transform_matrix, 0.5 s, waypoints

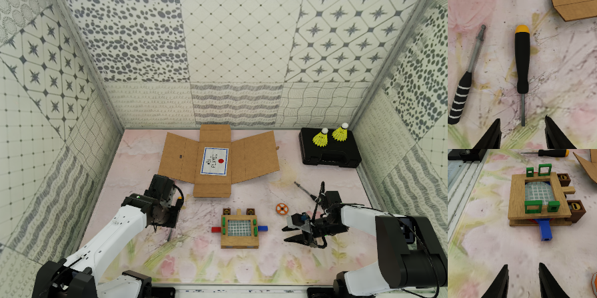R 187 -162 61, -2 85 -53, 100 1 -1, 32. L 236 248 89, 30 -4 -95, -14 -99 0, 46. Camera -109 49 882, 64 1 -77, 0 -100 0
right matrix: 0.001 1.000 -0.018 0.187 0.530 0.014 0.848 -0.162 0.848 -0.011 -0.530 0.061; gripper: 0.032
left matrix: 0.944 -0.140 0.300 0.236 -0.133 -0.990 -0.043 0.248 0.303 0.001 -0.953 0.089; gripper: 0.046

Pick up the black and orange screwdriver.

right matrix: 0.002 1.000 -0.019 0.187 0.530 0.015 0.848 -0.162 0.848 -0.011 -0.530 0.061; gripper: 0.034
left matrix: 0.934 -0.148 0.325 0.255 -0.138 -0.989 -0.053 0.244 0.329 0.005 -0.944 0.042
